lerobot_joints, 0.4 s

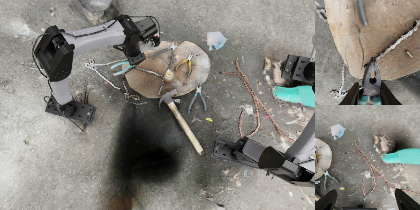R joints -13 76 98 -85 -6 -13, 274 -409 316, 45 2 -89, 3 -100 0, 92. L joints -40 108 81 -62 1 7, 269 145 82, 1 -1 -100, -74 -67 0, 32. Camera -97 -49 979, 21 6 -98, 26 -97 0
{"right_j1.pos": -12.6, "right_j2.pos": 76.3, "right_j3.pos": 98.0, "right_j4.pos": -84.5, "right_j5.pos": -6.1, "right_j6.pos": -12.8, "right_grip.pos": 100, "left_j1.pos": -40.1, "left_j2.pos": 107.5, "left_j3.pos": 81.4, "left_j4.pos": -62.4, "left_j5.pos": 0.8, "left_j6.pos": 7.4, "left_grip.pos": 35}

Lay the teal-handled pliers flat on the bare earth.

{"right_j1.pos": -12.6, "right_j2.pos": 76.3, "right_j3.pos": 98.0, "right_j4.pos": -84.5, "right_j5.pos": -6.1, "right_j6.pos": -12.8, "right_grip.pos": 100, "left_j1.pos": -46.0, "left_j2.pos": 94.0, "left_j3.pos": 69.1, "left_j4.pos": -64.8, "left_j5.pos": 2.7, "left_j6.pos": -13.4, "left_grip.pos": 0}
